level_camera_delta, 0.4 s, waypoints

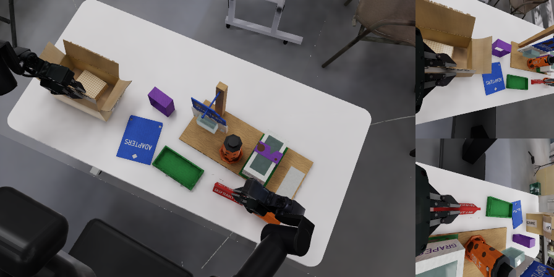R 98 1286 224, -64 71 31, 44 0 90, 8. L -414 1175 533, 47 88 -10, -40 12 -91, 13. Camera 1340, 0 95 31, 100 0 0

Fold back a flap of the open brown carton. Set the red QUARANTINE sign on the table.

R502500500500500500492 L493505487515500493494
